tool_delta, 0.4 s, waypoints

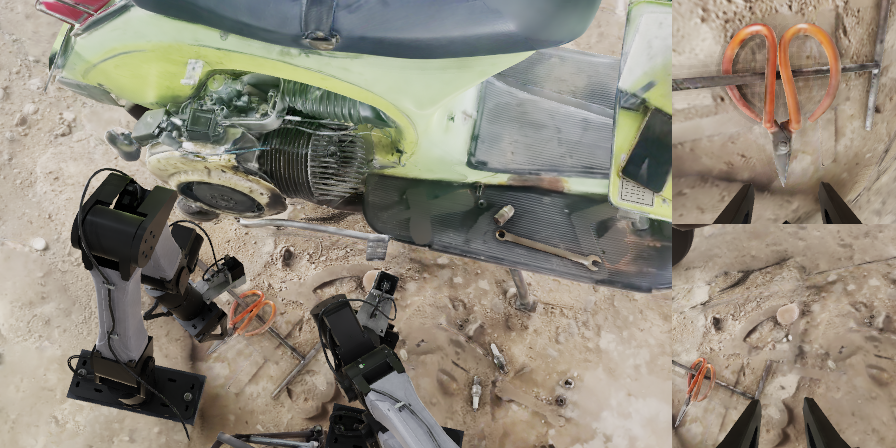R 47 1331 329, 10 82 57, 93 13 -35, 32. L -222 1482 357, 34 93 -17, 65 -36 -67, 48. Camera 1559, 0 94 35, 100 0 0

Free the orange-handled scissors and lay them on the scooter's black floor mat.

R439450538517484446501 L500500500500500500501
